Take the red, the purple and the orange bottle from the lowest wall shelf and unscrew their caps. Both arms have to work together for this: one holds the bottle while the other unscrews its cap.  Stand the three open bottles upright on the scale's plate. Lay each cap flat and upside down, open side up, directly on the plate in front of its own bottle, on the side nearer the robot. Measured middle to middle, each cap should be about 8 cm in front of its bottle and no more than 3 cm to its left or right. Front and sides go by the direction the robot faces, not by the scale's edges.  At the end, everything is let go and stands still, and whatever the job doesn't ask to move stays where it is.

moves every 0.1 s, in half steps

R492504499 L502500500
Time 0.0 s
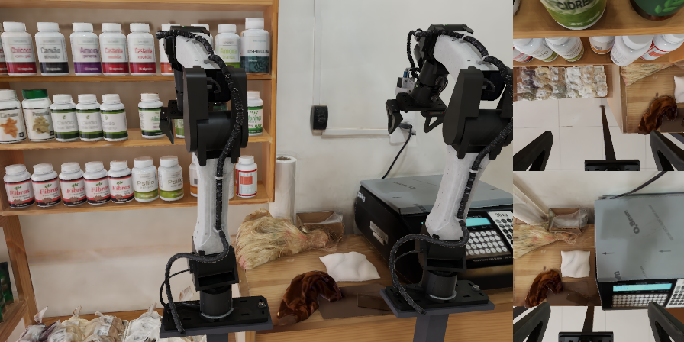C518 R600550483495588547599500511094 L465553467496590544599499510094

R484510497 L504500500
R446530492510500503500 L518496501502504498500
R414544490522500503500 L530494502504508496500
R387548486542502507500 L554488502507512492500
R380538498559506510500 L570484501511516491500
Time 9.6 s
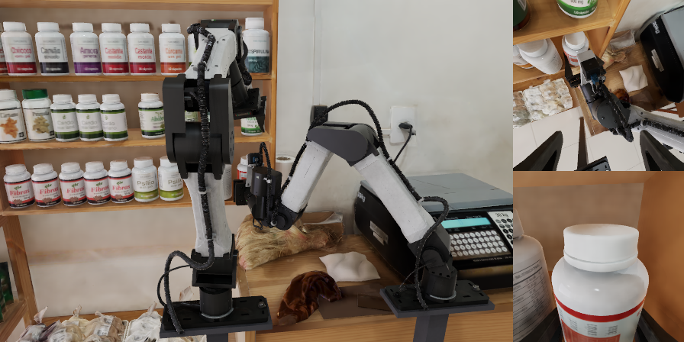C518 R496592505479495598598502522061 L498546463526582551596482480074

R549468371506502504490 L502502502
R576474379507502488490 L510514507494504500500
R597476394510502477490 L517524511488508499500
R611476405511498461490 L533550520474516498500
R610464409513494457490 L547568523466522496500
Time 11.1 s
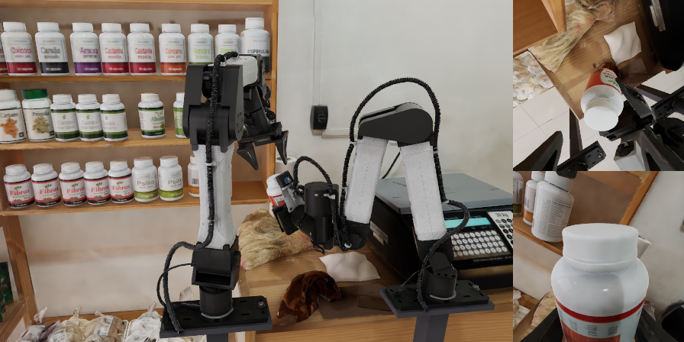C518 R521593472465503594586462533061 L512569470534593511591471470074

R514480495504504504490 L511500487494506494500
R510490497 L511500487494506494500
R506494498 L509500489494506496500
R502494498 L507500490496504498500
R500494500 L502500494
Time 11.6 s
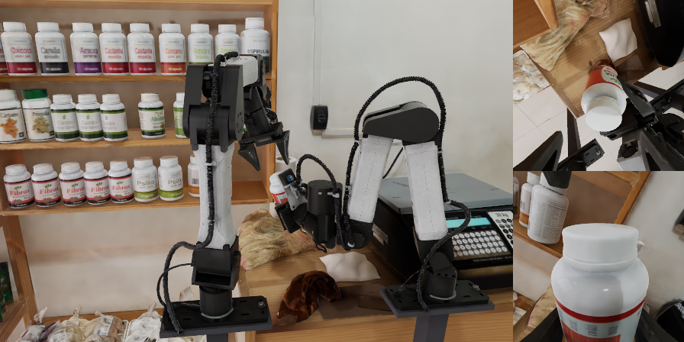C518 R522592471467502594587461531061 L514569468536593508589468468074

R500494500
hold
hold
hold
hold
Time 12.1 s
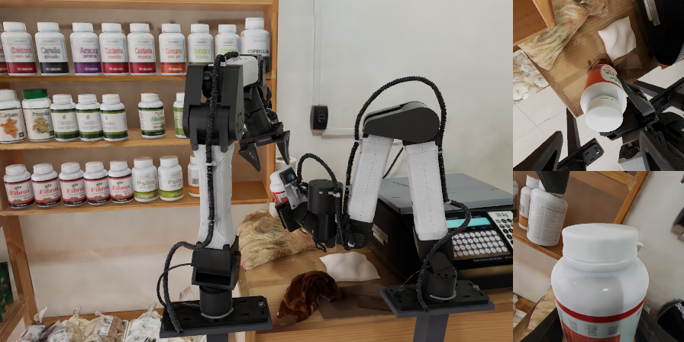C518 R522591471467501594587462531061 L514569468536593508589468468074

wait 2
L502500500
L504500498
L508510499502498498500
L514518499
L516532499504498496500
L520540503504496496500
L516528507508494497500
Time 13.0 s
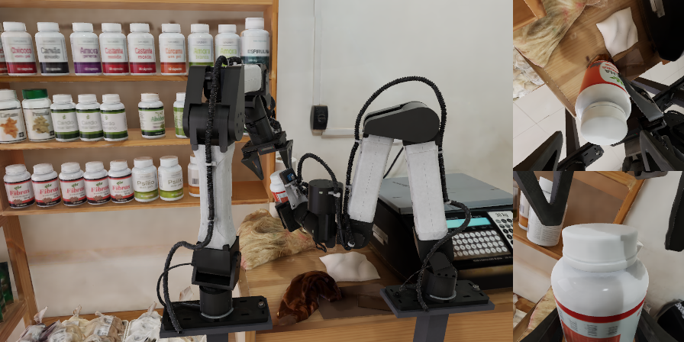C518 R522591471467501594587462531061 L516575466536593503589467467074

L513512511510494497500
L509500511512494495500
L504496506510494497500
L502496502508496497460
L502494500508496497460
